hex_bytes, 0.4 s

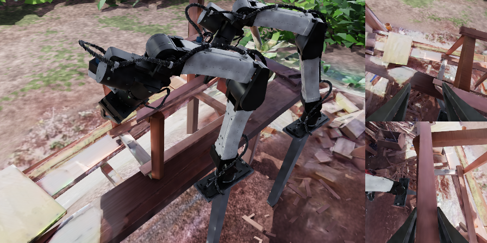R 65 524 751, -47 75 -47, -65 7 76, 36. L -179 462 529, -61 71 34, 49 0 87, 60. Camera 814, 0 69 72, 100 0 0

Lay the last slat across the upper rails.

77480387E7D981981EFFF8008008008008008005D8
